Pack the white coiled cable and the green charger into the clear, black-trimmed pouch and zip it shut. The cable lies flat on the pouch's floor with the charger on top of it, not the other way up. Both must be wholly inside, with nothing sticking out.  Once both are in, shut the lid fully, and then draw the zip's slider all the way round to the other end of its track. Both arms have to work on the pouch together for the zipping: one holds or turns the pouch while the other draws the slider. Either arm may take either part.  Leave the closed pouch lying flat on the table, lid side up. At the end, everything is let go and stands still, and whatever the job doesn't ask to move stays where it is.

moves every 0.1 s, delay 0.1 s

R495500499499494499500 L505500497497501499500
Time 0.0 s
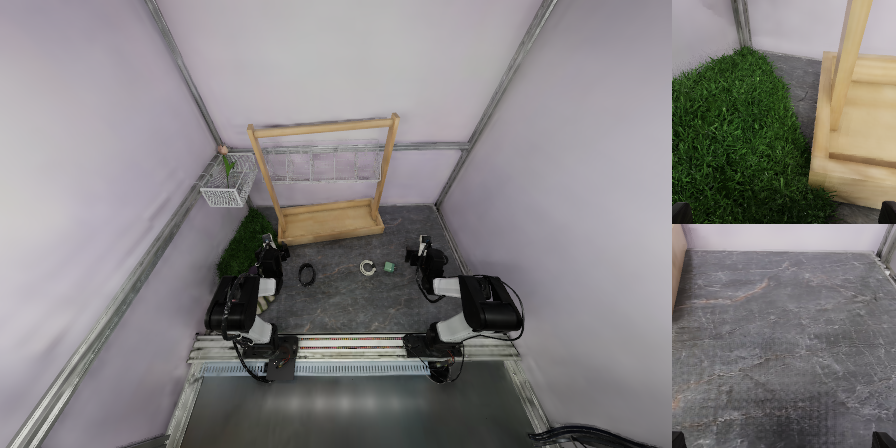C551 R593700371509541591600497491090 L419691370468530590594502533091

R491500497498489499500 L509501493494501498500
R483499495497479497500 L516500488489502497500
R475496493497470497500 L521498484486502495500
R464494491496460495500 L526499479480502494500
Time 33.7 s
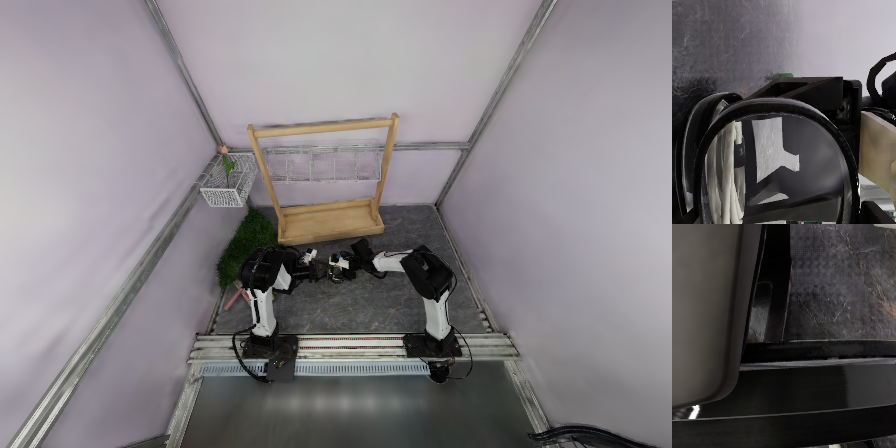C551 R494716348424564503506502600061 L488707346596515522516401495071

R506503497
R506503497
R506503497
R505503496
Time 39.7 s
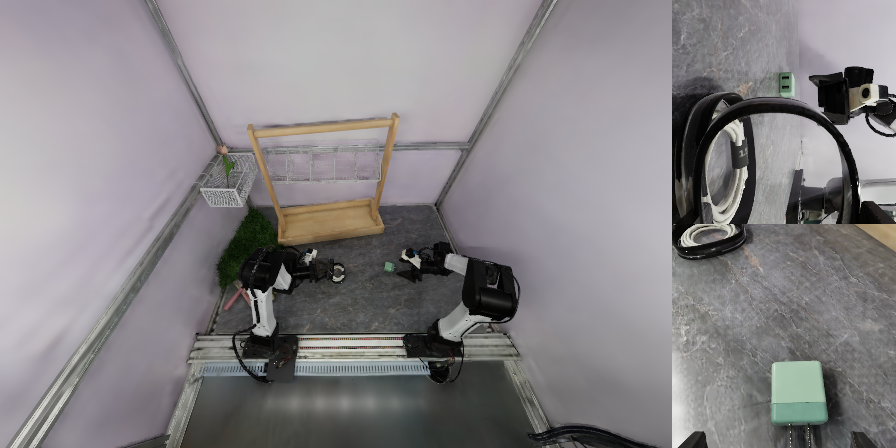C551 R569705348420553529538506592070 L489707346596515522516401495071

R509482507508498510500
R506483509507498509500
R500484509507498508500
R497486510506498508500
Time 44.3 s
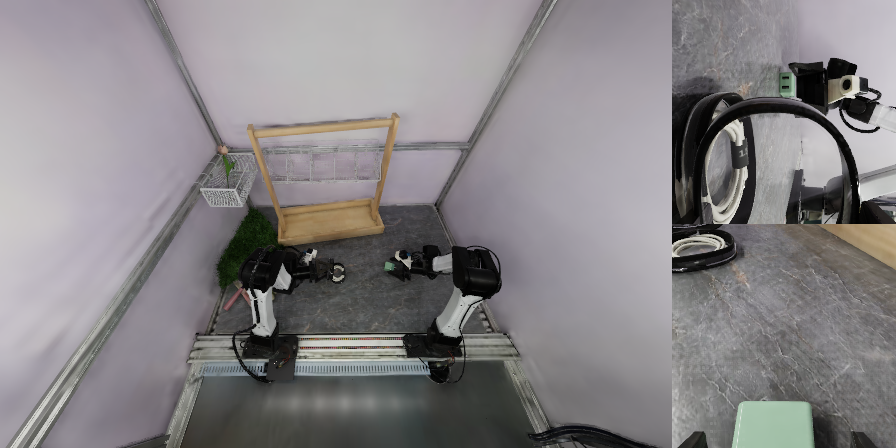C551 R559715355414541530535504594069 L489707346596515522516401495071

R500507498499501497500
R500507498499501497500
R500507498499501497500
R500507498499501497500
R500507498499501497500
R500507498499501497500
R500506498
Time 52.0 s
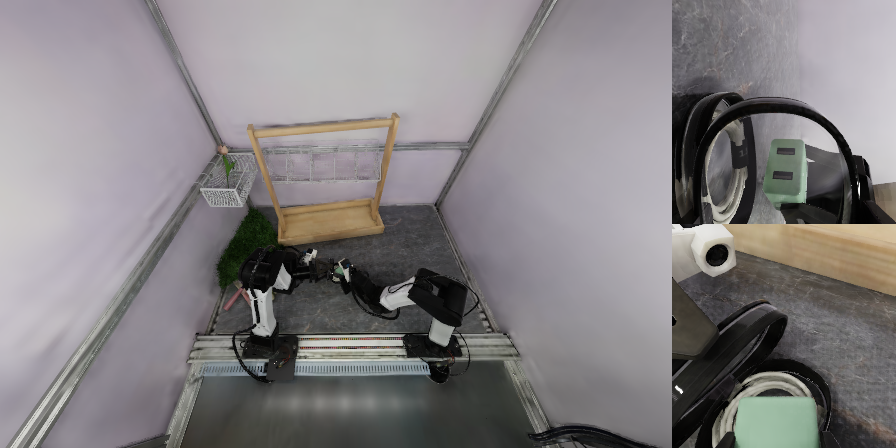C551 R499708347449545573582501557039 L489707346596515522516401495071

R489515509
R495514504
R496510504
R496504504502498502500
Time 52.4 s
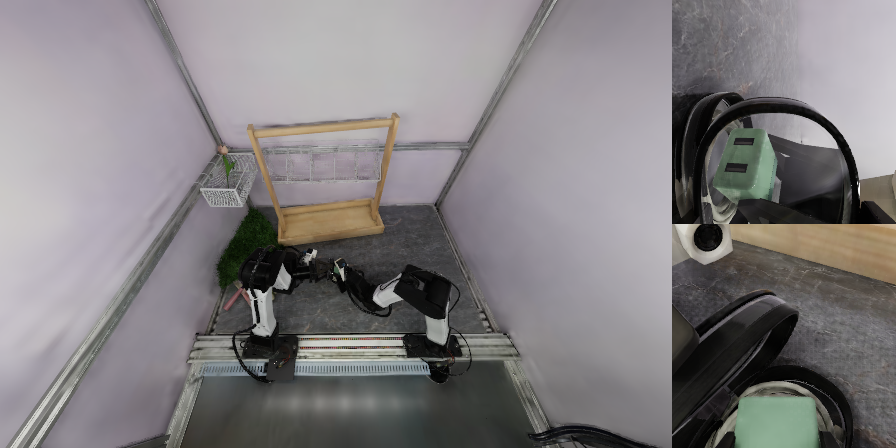C551 R497714348449546572582501557039 L489707346596515522516401495071

R496502504502498502500
R496500503502498502500
R497499503
R498499503
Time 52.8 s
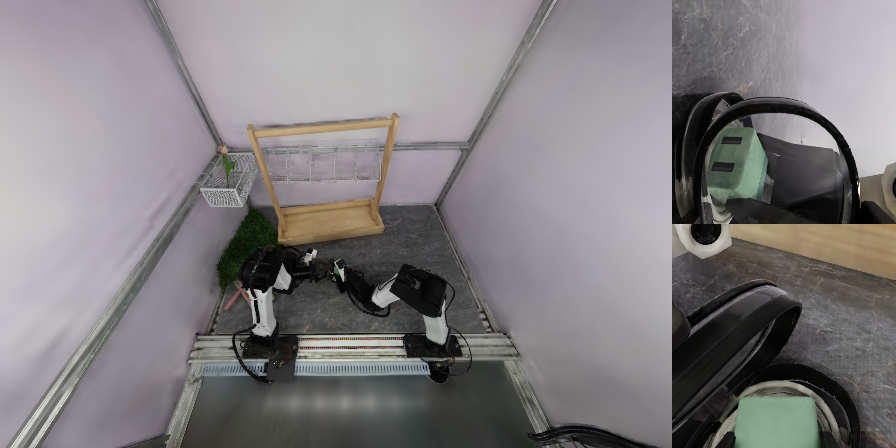C551 R496714348448545573582502557039 L489707346596515522516401495071

R498499502
R498500502
R499500502
R499500502
R499500502
R499500502
R499500502
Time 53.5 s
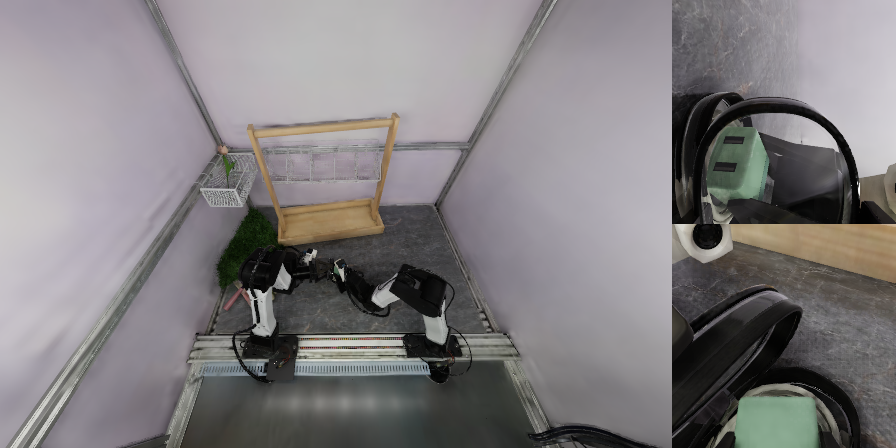C551 R496714348448544573582502557039 L489707346596515522516401495071

R499501501
hold
hold
hold
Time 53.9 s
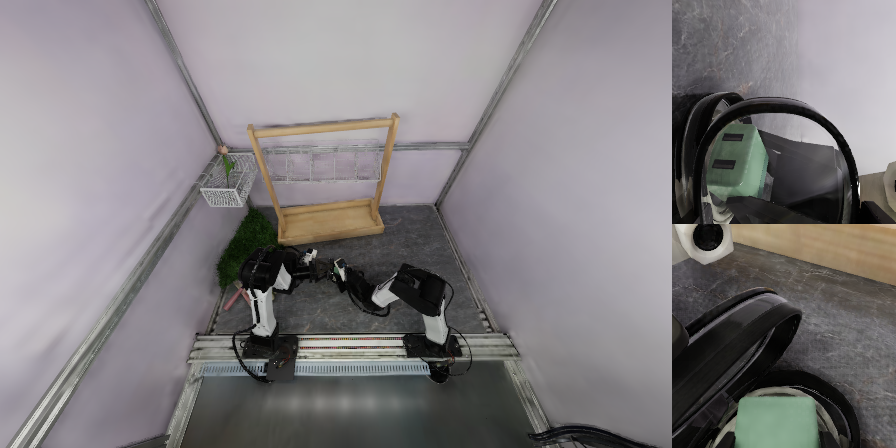C551 R496714349447544573581502558039 L489707346596515522516401495071

hold
hold
hold
R500500500500500499514
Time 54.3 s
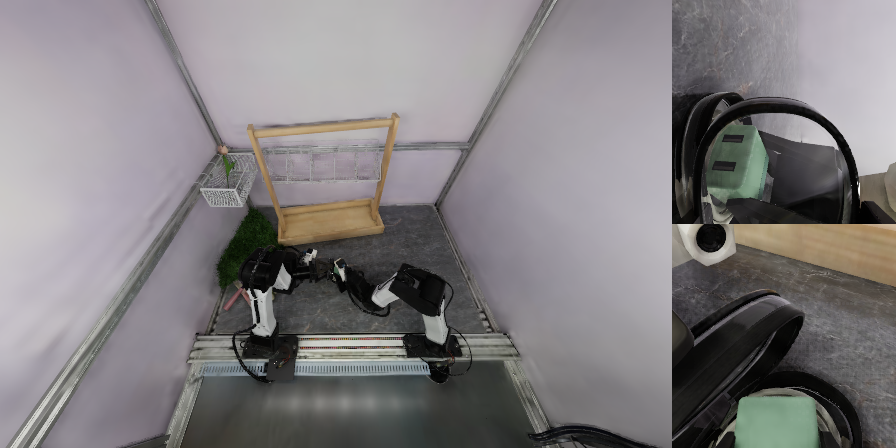C551 R496714349447544572581502559039 L489707346596515522516401495071

R500500500500500499508
hold
R500499500
R502495498
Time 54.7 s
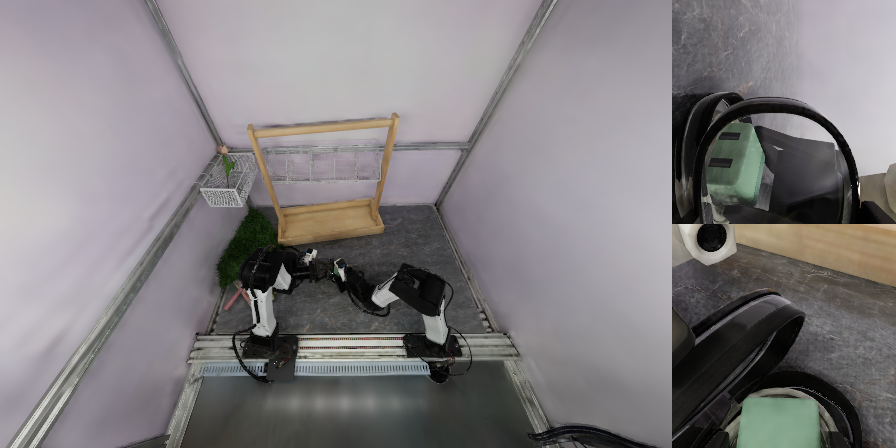C551 R496714349447544572581501559047 L489707346596515522516401495071

R504491496
R508483491
R512475487
R521474478
R528479470
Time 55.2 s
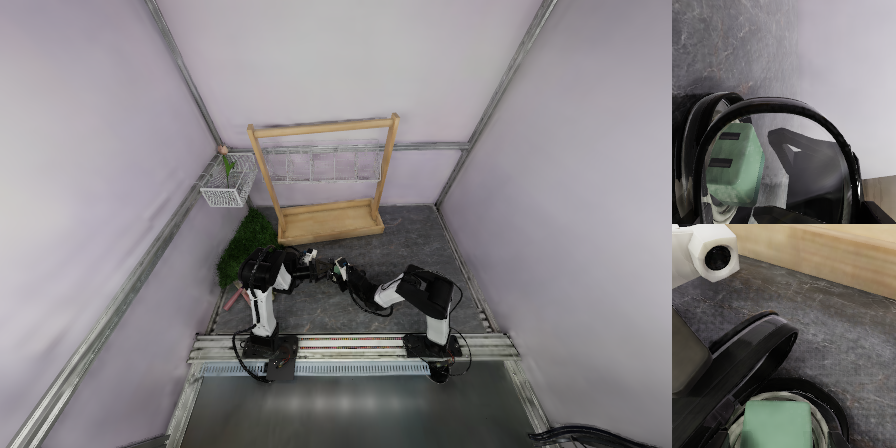C551 R498706347446541573581502559047 L489707346596515522516401495071

R536490459497502499500 L501501500496500504500
R541497453495504500500 L502503499492500509500
R534503460489512510495 L503504500492500514500
R526506469485520518495 L503507499493499519500
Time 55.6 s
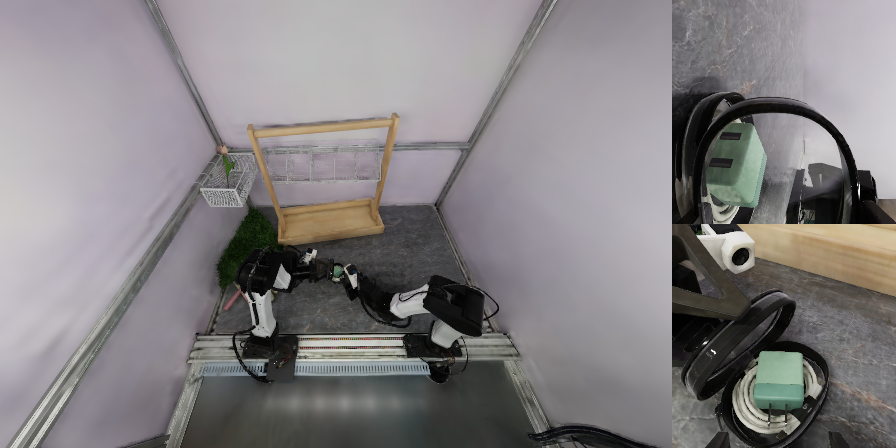C551 R507703333444542572580506559045 L489705346595520522521402498071

R515509482481526525490 L503514498493499524500
R513511488479529528490 L502518495493499528500
R510512495478531530491 L502518495494500530500
R508515497477531530500 L501517494495500531500
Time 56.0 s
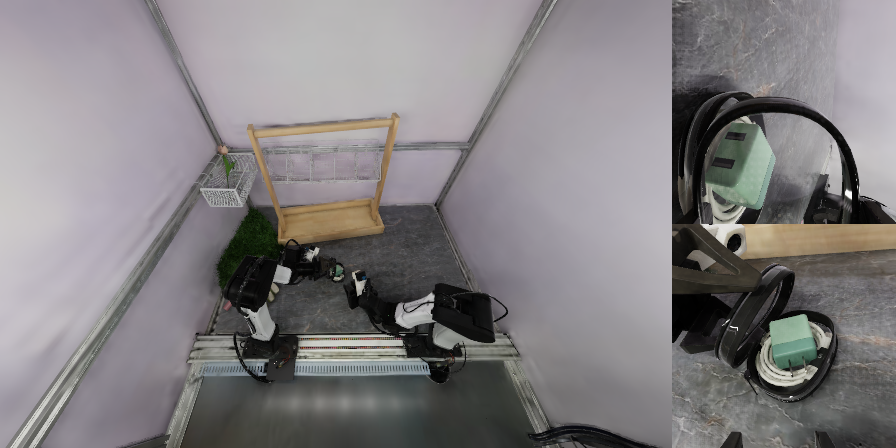C551 R508704327449541575585536538032 L491706346589541521542409501071

R505514498477531530500 L501515494495500533500
R502511499478531531500 L500514493495499534500
R502511498478530531500 L499514493495499536500
R503514498478530530500 L497514493495499537500
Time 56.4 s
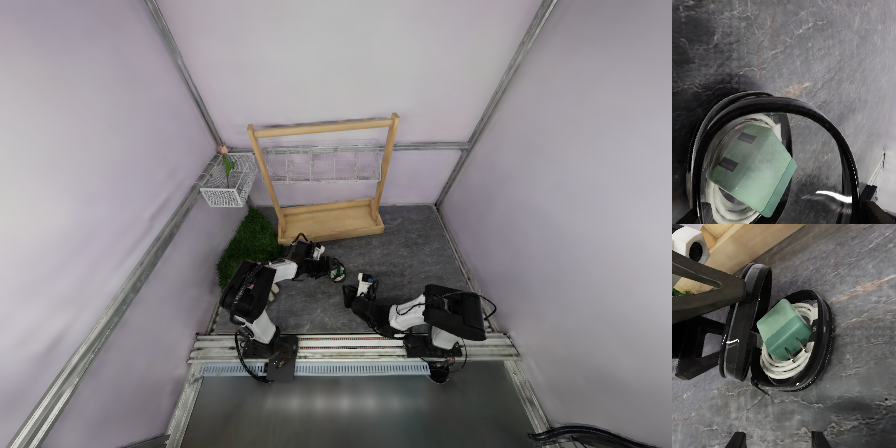C551 R505707327456543579574567505031 L494708346573565520567425500071

R505514497480528526500 L495514492495493539500
R506514497482526523500 L494514491494487540500
R508513498485522518500 L493516491493478541500
R509513498487519515500 L490516493492470541500
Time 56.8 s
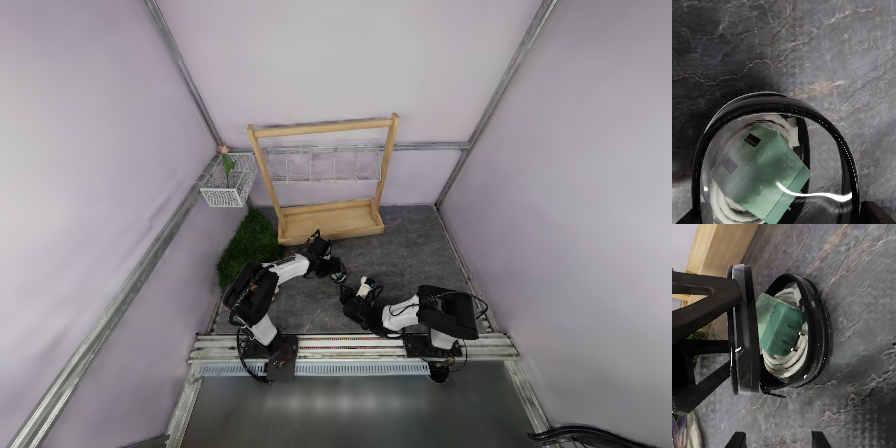C551 R503709326461546579550583476031 L498708344546586522587452504071

R509512498490516511500 L487518496490465542500
R508510497492514508500 L484517496489463542500
R508509497494512505500 L480513497489463537500
R509507498495510503500 L477510494490463533500
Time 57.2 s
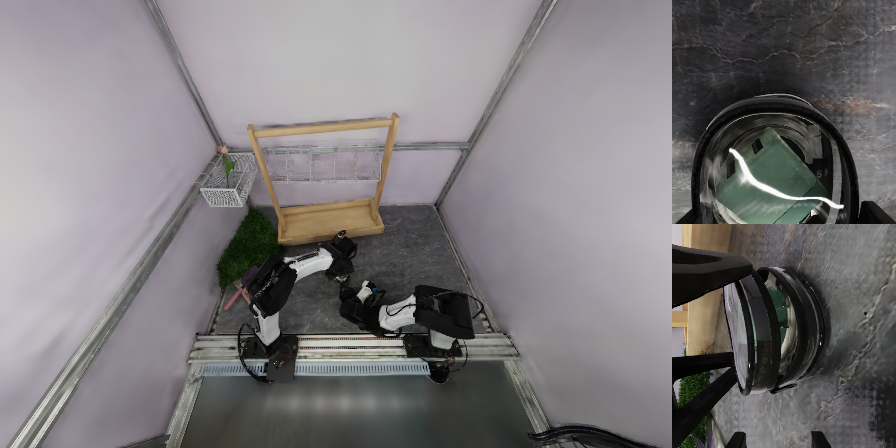C551 R503710326463548579536586464031 L502711344514597522594480528071

R510507499496508501500 L474506491492464525500
R510507499497507499500 L474504488494465520500
R510506499499505497500 L476502486496468515500
R510506499500504496500 L480501487498470513500
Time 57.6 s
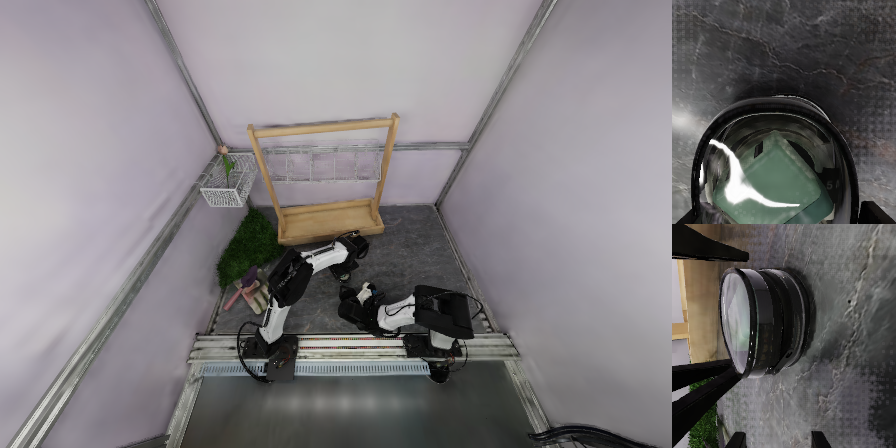C551 R502711326465550579528586458031 L501712345492598515580497560071

R510506499500503495500 L484502490498472511500
R510506499500503495500 L486502490499474511500
R510506499501503495500 L487503491498476510500
R510505499501503495500 L486503490498478510500
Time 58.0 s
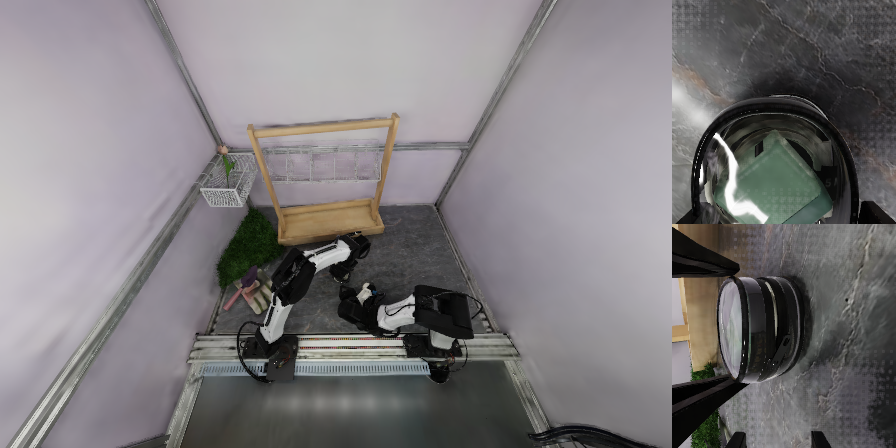C551 R503711326465550579527586458031 L501711344487598513563498578071

R510505499501503495500 L486503491498481510500
R510505499501503495500 L486503490498483510500
R509505499501502495500 L487504491497488510500
R509505499501502495500 L487505491495493510500
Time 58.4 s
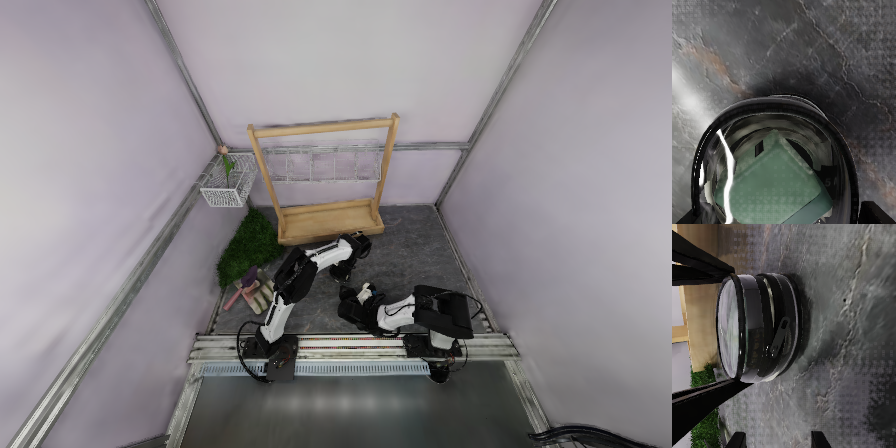C551 R503711326465550579527586457031 L501711344485598511550498587071

R510505499501502495500 L487508491495496511500
R510505499501502495500 L487510491496498510500
R509504499501502495500 L487510490496498510500
R510505499501502495500 L487509491497498510500
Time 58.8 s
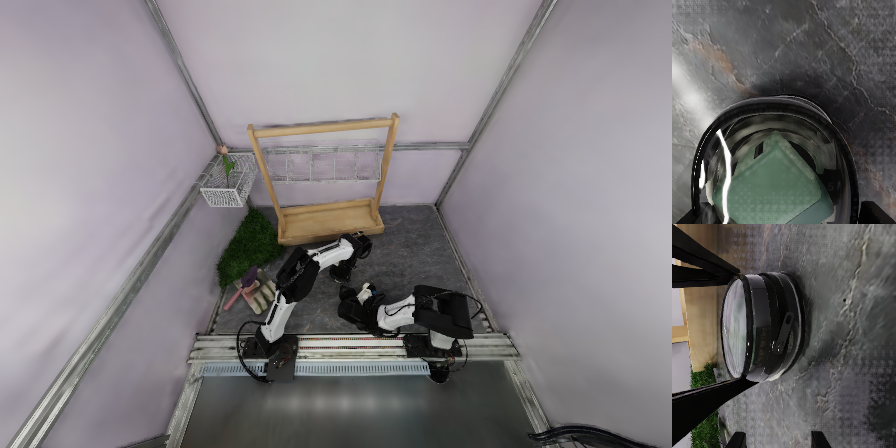C551 R503711326465550579527586457031 L501712344483598509548500588071

R510505499501502495500 L487509491497499510500
R510505499501502495500 L487509491497499510500
R509505499501502495500 L487509491497499510500
R509504499501502495500 L487509491497499510500
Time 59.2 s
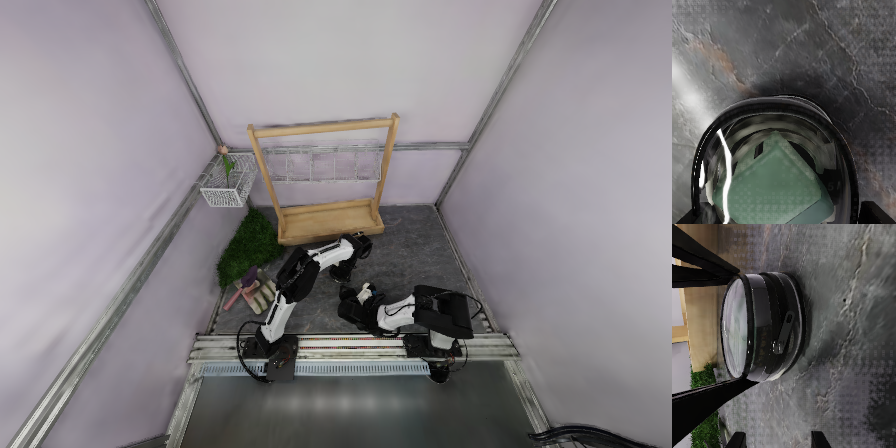C551 R503711326465550579527586458031 L501712344482598510547500588071

R509505499501502495500 L487509491496499509500
R509505499501502495500 L487509491496499509500
R509505498501502495500 L487509492496499509500
R509505498501502495500 L487509491496499509500
R509505498500502495500 L487509491496499509500
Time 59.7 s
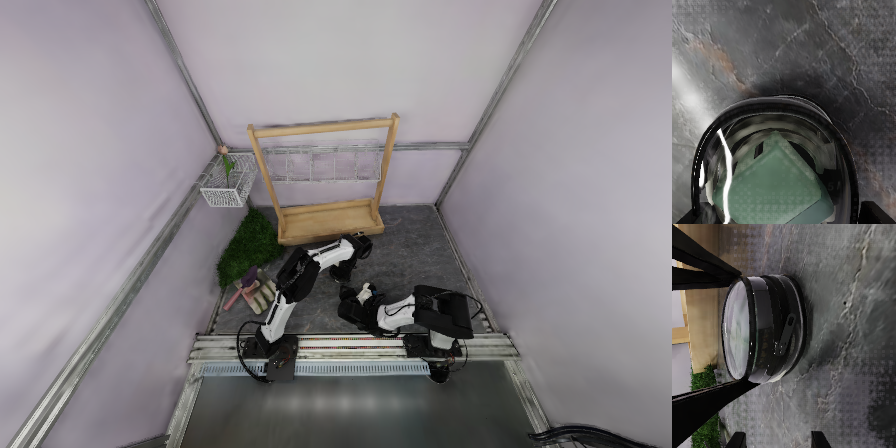C551 R503711326465550580527586458031 L501712344482598510547500588071

R508505499500502495500 L487509491496499509500
R508505499500502495500 L487509491496499509500
R507504499501502496500 L488509491496499509500
R507503499501502496500 L488508491496499509500
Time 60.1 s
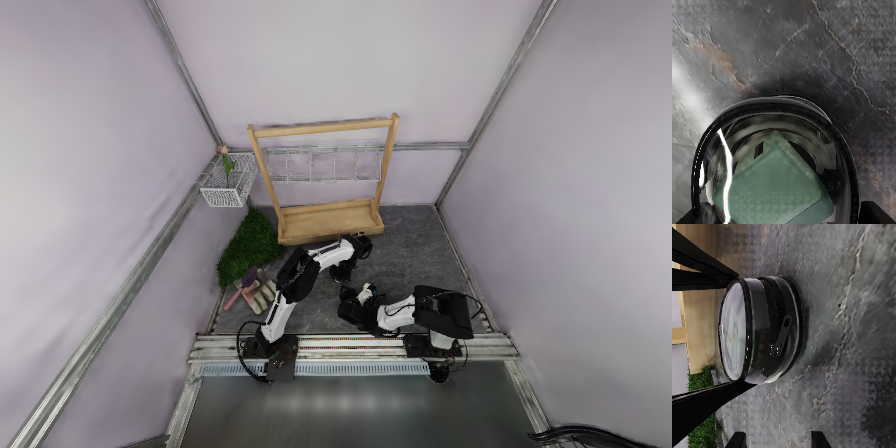C551 R503711326466550579528586458031 L501712344481598510547500588071

R507503499501502496500 L488508491496500508500
R506503499501501497500 L488508491496500507500
R506503499501501497500 L488508491496500507500
R506503499500501497500 L488508491496500507500
R506503499500501496500 L488508491496500507500
R506503499500501496500 L487508491495500507500
R506503499500501496500 L488508491495500507500
R506503499501501497500 L488508491495500507500
R506503499501501497500 L488508491495500507500
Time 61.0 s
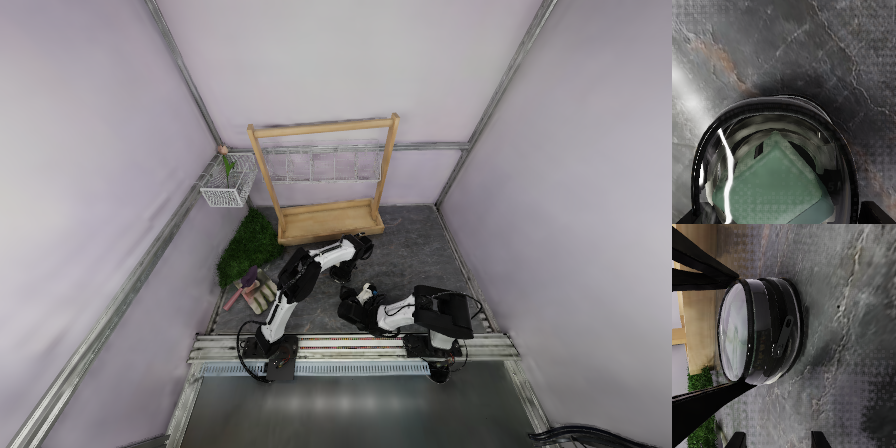C551 R504712326467551580529586458031 L501712344480597511547500588071

R506502499501501497500 L488508491496500507500
R506502499501501497500 L488508491496500507500
R506502499501501497500 L488508491496500506500
R506502499501501497500 L488508491495500506500
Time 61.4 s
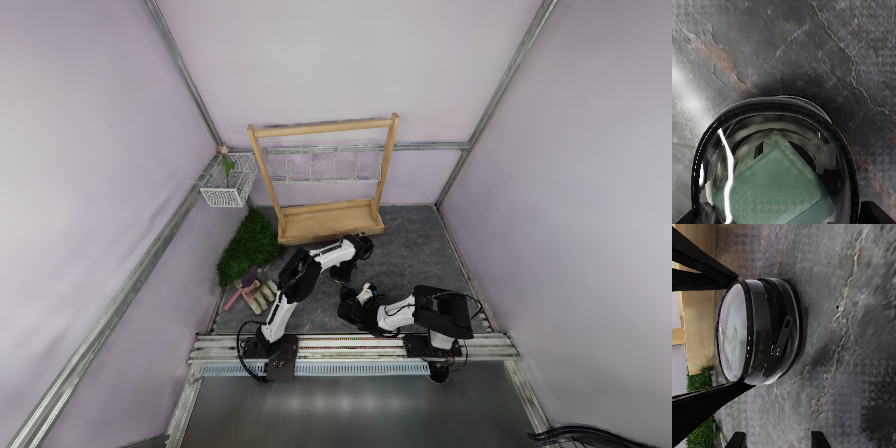C551 R504712326467551580529586458031 L501712344480597511547500588071

R506502499501501497500 L488508491495500506500
R505502499500501497500 L488508491495500506500
R504502499 L488508491495500506500
R503502500 L488508491495500506500
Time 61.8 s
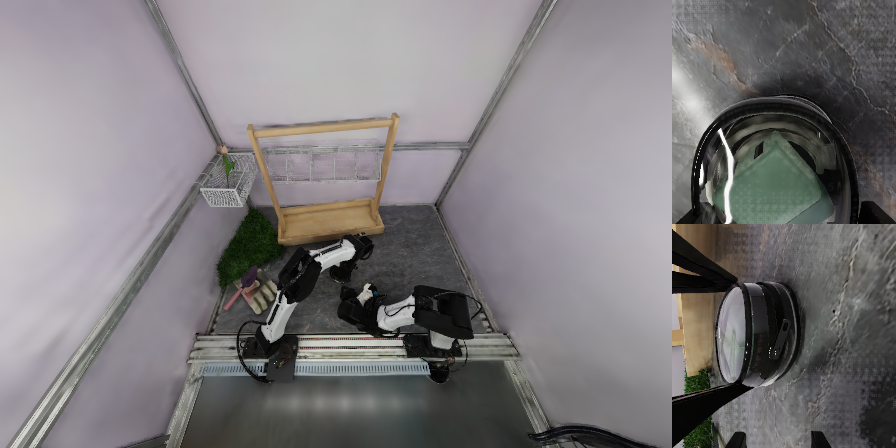C551 R505712325468551580531585458031 L501712344480597511547500588071

L488508491495500506500
L488508491495500506500
L488508491495500506500
R500502503500501500495 L494509495500500501500
R500504506501502499495 L500510499504500496500
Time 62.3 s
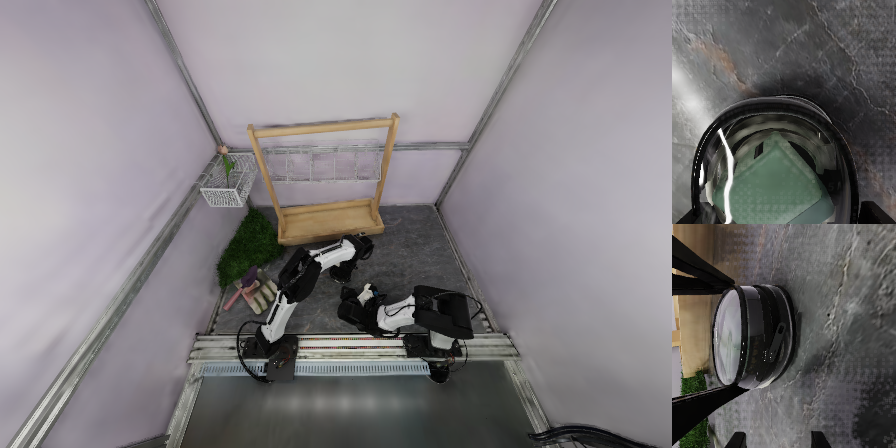C551 R505712325469551580531585458029 L501712344480597511547500588071

R499506509501502499490 L500510499504500496500
R497507511501502499490 L500509499502500497500
R495501510501502500492 L500508500
R494497509 L500508499
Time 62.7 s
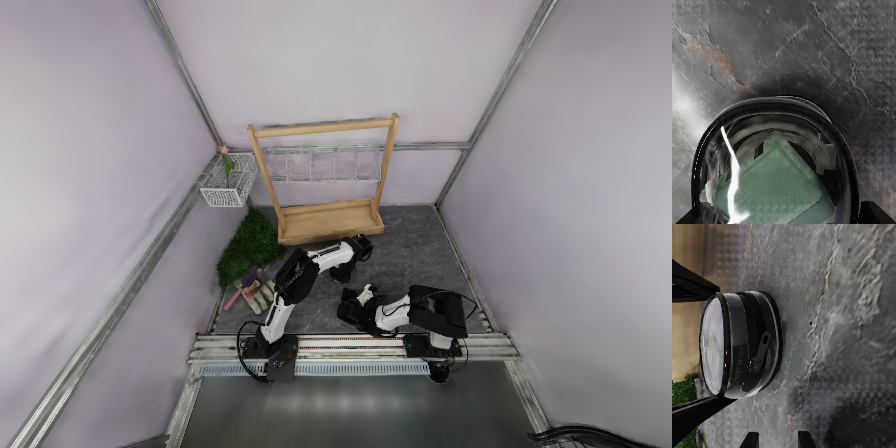C551 R505715326471553580533584457017 L501713343482597514548496588071

R495495506 L500508499
R497497505 L500508500
R498498505 L500508499
R498498504 L500508499
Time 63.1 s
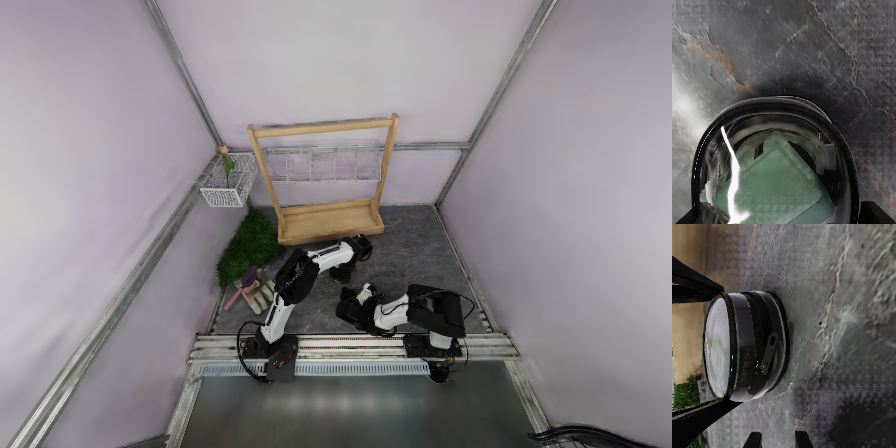C551 R505715327471552580532584457016 L501713343482597515548496588071

R498498504 L500508499
R498498505 L500508499
R498498505 L500508500
R498498504 L500508500
R498499504 L500508500
R498498504 L500508500
R498498504 L500508499
R498499504 L500508500
R498499504 L500508500
R498498504 L500508500
R498499504 L500508499
R498499504 L500508500
R498499504 L500508499
R498499504 L500508500
R498498504 L500508500
R498498504 L500508500
R498498503 L500508499
R499499502 L500508500
R499499502 L500508500
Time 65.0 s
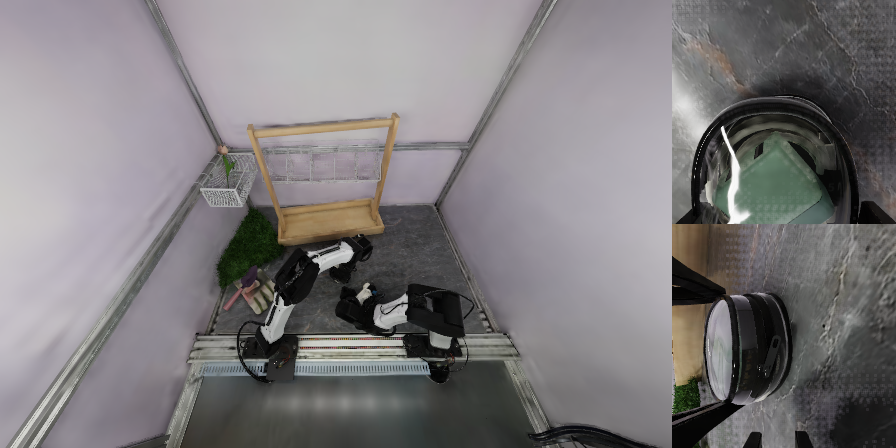C551 R505715327471552581532584457016 L501713343482597515548496588071

R499499503 L500509500
R500499503 L500509500
R499503507 L500509500
R498507511501501499500 L500509500
R498508513501502499500 L500509500
R496506513501501499500 L500509500
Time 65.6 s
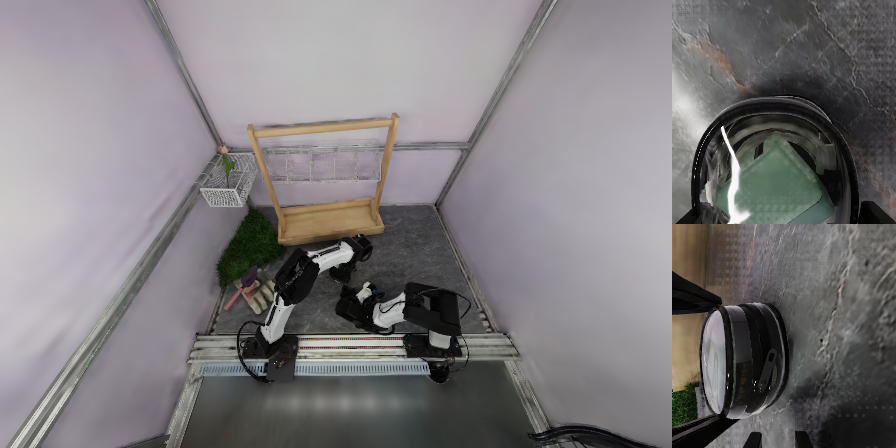C551 R505716330474552581533584457016 L501713343482597515548496588071

R495501510 L500509500
R496500508501500500500 L500509500
R501500505 L500509500
R505500504 L500509500
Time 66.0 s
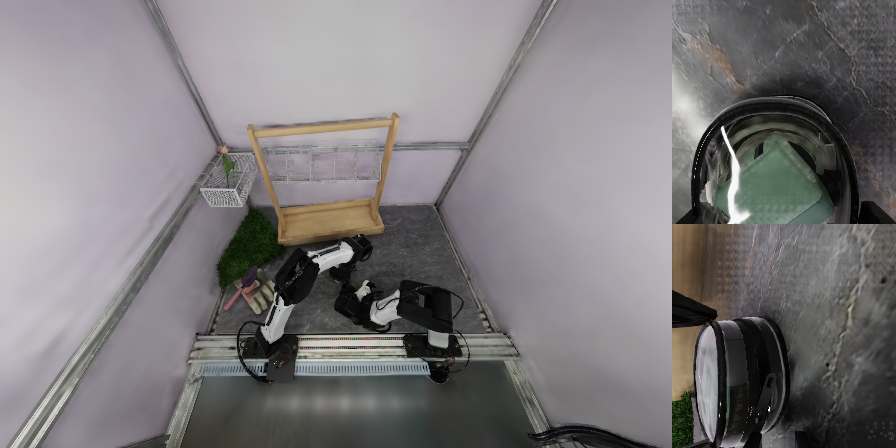C551 R505717333475551582533584457016 L501713343482597515548496588071

R508501504500498502500 L500509500
R510502503499496504500 L500509500
R507501502497492507500 L500509500
R506501501495489509500 L500509500
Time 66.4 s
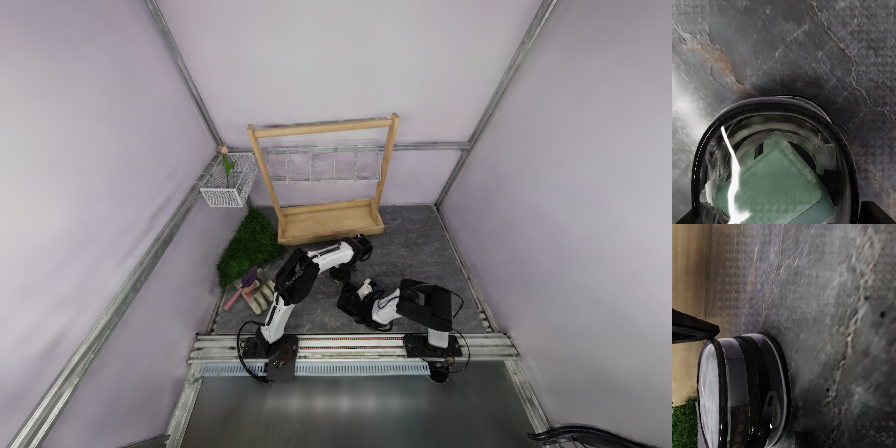C551 R507717334473549583530586459016 L501713343482597515548496588071

R505501500493487510500 L500509500
R504501500493486511500 L500509500
R503501499494484508500 L500509500
R502501498495482505500 L500509500
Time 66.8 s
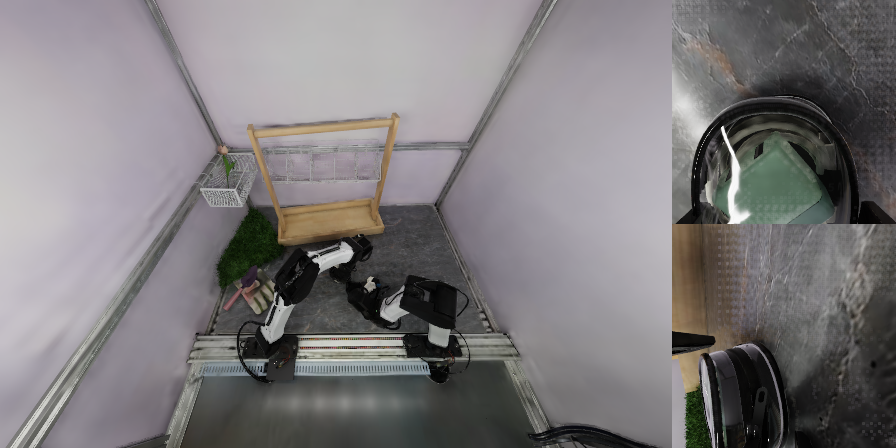C551 R509718336459550576525587457016 L501713343482597515548495588071

R503500499497480502500 L500509500
R504500500498479500500 L500509500
R505500501499478500500 L500509500
R506500502500479499500 L500509500
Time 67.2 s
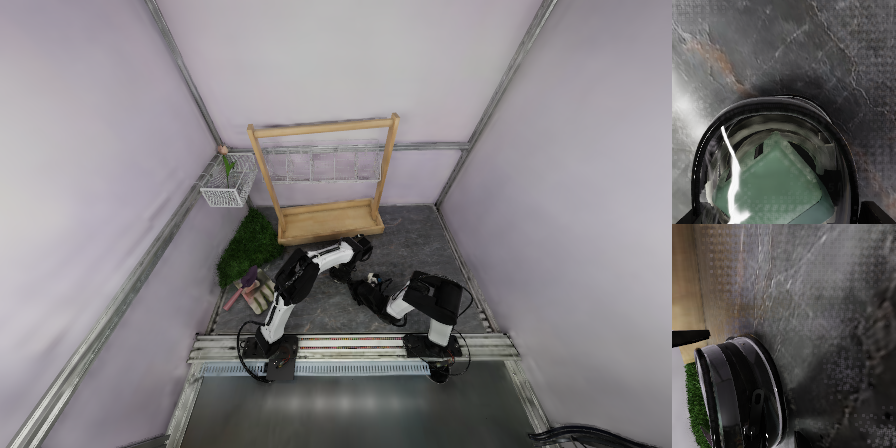C551 R509718336444551565531586459015 L501713343482597515548495588071

R506500502500479499500 L500509499
R506500502501480499500 L500509498
R507500503501480499500 L500509498
R507500504501481499500 L500509497
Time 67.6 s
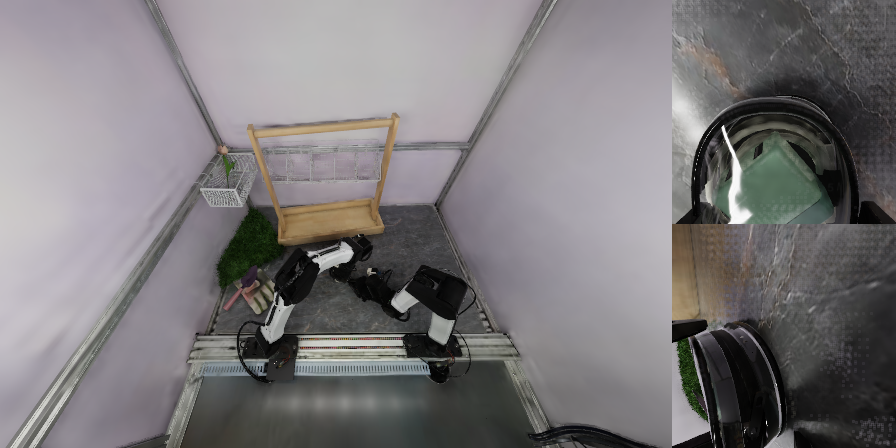C551 R510718337431551552538586466015 L501713344482597516547494588071

R508500505501481499500 L500509497
R503500501500479499500 L500509497
R499500498500477500500 L500509497
R498500496500476500500 L500509497
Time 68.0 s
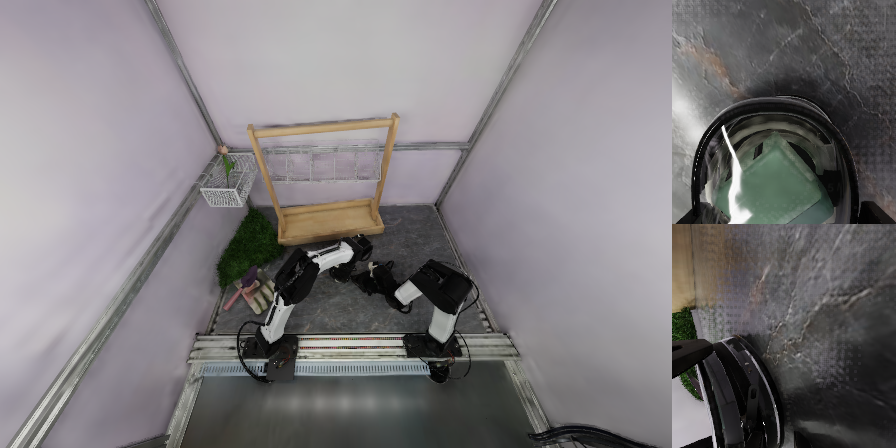C551 R514718341426552543543586472015 L501713344482597516547494588071

R497500495499475501500 L500509497
R496500495499475501500 L500509497
R496500494499475501500 L500509497
R496500493499475502500 L500509497
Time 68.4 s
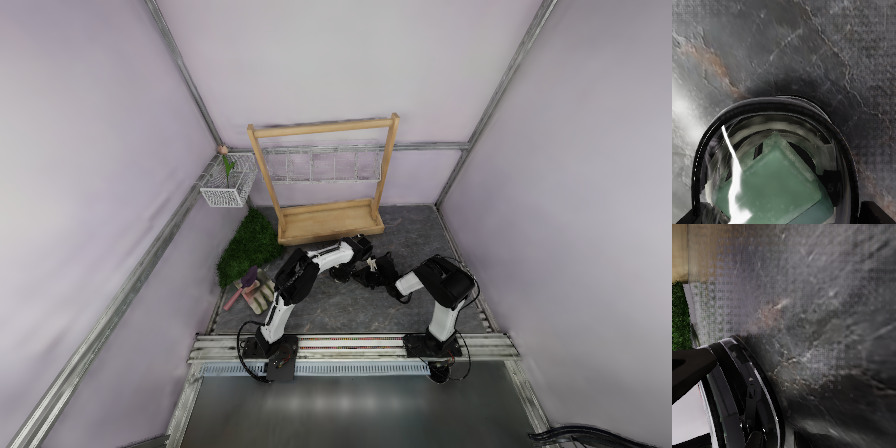C551 R514718344421552532548585479015 L501713344482597516547494588071

R497500492498475502500 L500509497
R497500491498475502500 L500509497
R498500491498475502500 L500509497
R498500490497475502500 L500509497
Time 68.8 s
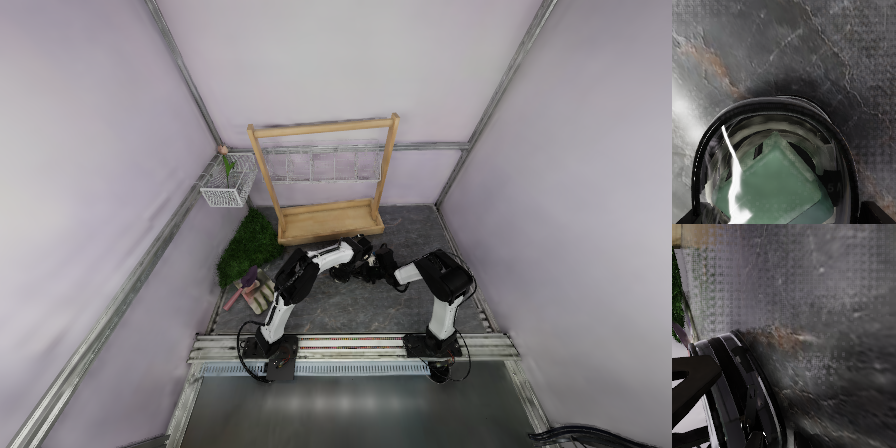C551 R514718346416553514552585490015 L501713344482597516547494588071

R499500490497475502500 L500509497
R499500489497475503500 L500509497
R500500488496475503500 L500509497
R500500488496475503500 L500509497
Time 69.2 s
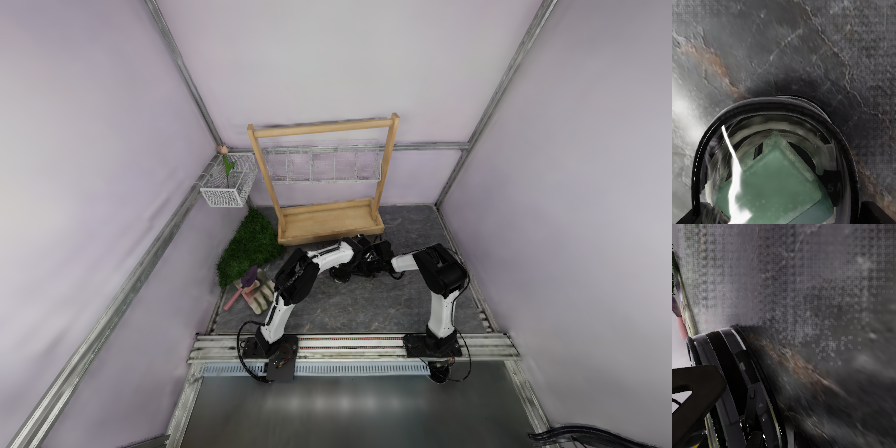C551 R513718349416553497553585502015 L501713344482597516547494588071

R501500487495476503500 L500509497
R502500486495477502500 L500509497
R502500485494477502500 L500509497
R502500485494478502500 L500509497
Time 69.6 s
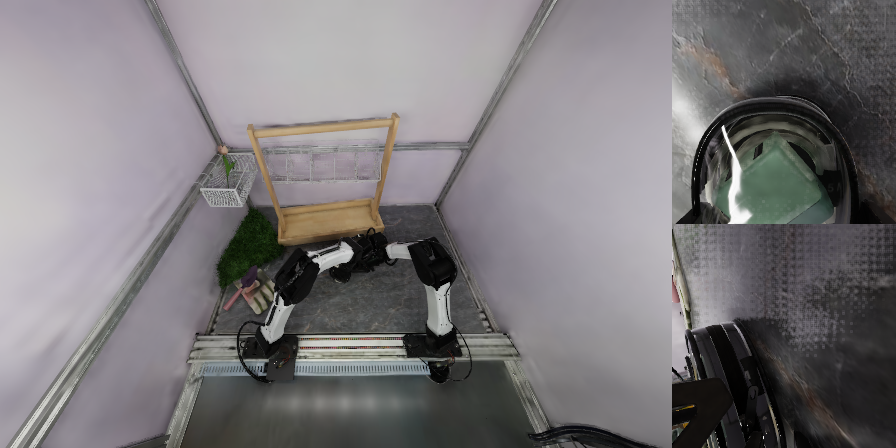C551 R512718351419554479552584514015 L501713344482597516547494588071

R502500486493481502500 L500509497
R502500486493485502500 L500509497
R500500489493491502500 L500509497
R499500493493495502500 L500509497
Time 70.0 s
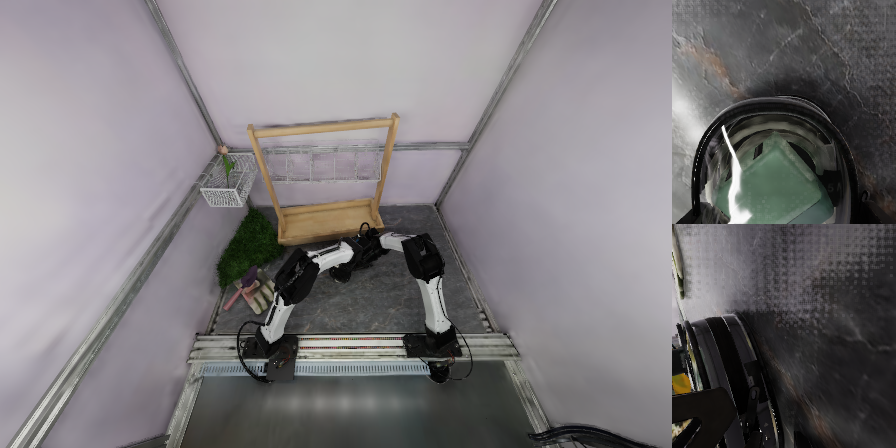C551 R512718351423554466549584523015 L501713344482597516547494588071

R496500496494497502500 L500509497
R494500498494498502500 L500509497
R492500500495499503500 L500509497
R491500502495500503500 L500508497
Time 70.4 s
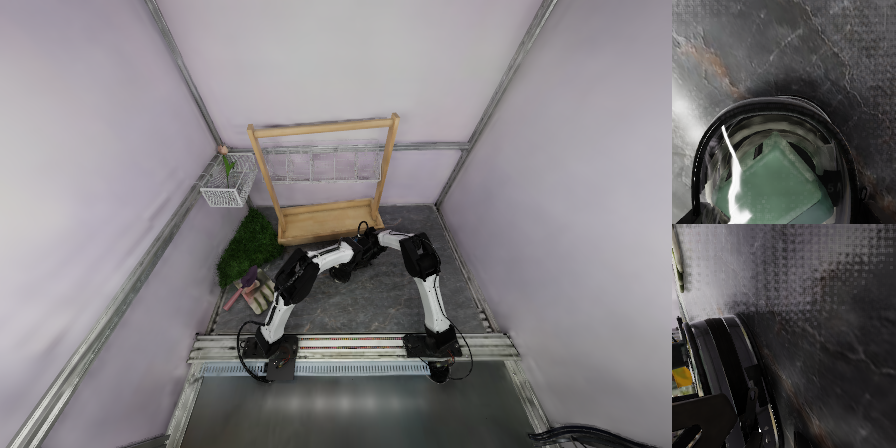C551 R511718353424554464549584522015 L501713344482597516547494588071

R490500501495500502500 L500509497
R488500501495500502500 L500509497
R487500499495500501500 L500509497
R486500498494500501500 L500509497
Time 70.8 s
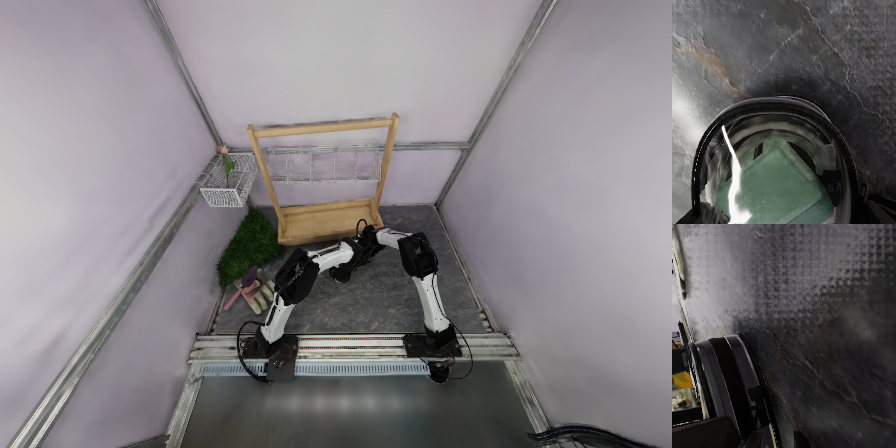C551 R509718356423554465548584523015 L501713344482597516547494588071

R485500497494500501500 L500509497
R484500497494500502500 L500509497
R485500497494500502500 L500508497
R484500498494500502500 L500509497
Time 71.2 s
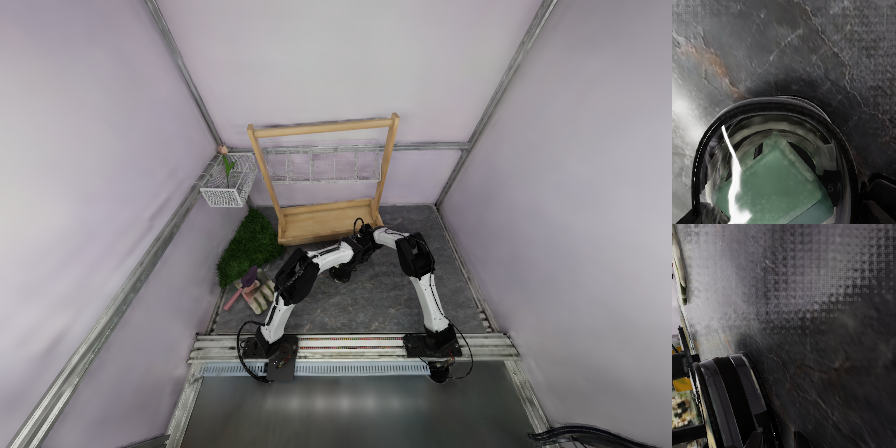C551 R506718357424554464548584523015 L501713344482597516547494588071

R489500498494501502500 L500509497
R494499498494501502500 L500509497
R500497501494500501500 L500509497
R504495504494500502500 L500509497
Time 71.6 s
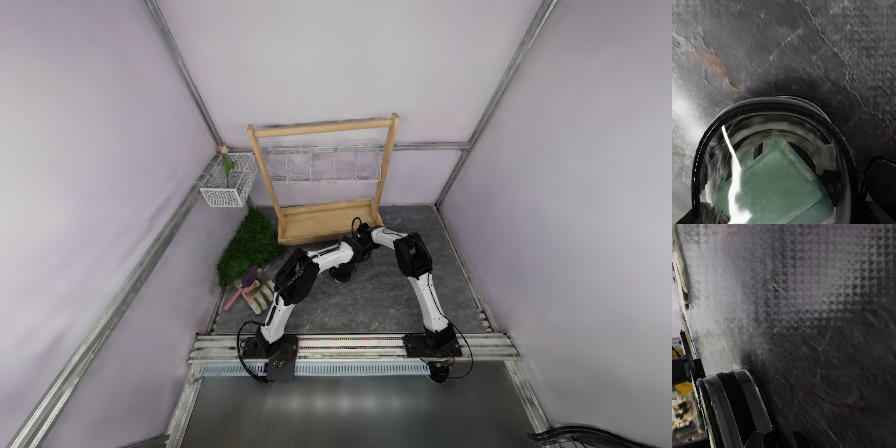C551 R503718358424554464549584523015 L501713344482597516547494588071

R507491507494500502500 L500509497
R510487505494500502500 L500509497
R508488503494500502500 L500509497
R504491497494500502500 L500509497
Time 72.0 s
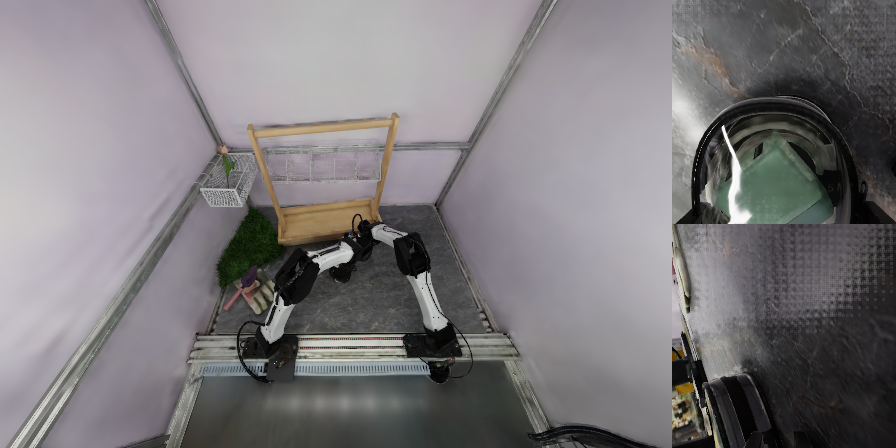C551 R506716363424554465549584524015 L501713344482597516547494588071

R501496492493500502500 L500509497
R500498491493500502500 L500509497
R499498492494500503500 L500509497
R499498492494500503500 L500509497
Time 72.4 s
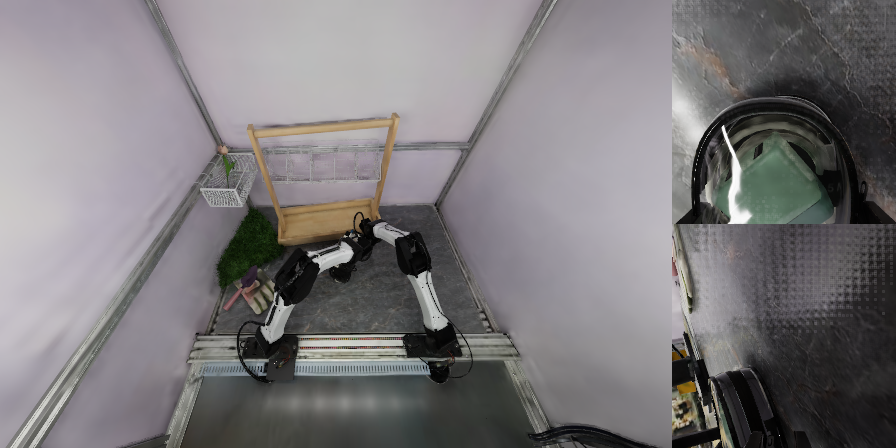C551 R506715363424554464549584523015 L501713344482597516547494588071

R499498493494500503500 L500509497
R499498493494500503500 L500509497
R498498493494500503500 L500509497
R498498493494500503500 L500508497
R498497493495500503500 L500509497
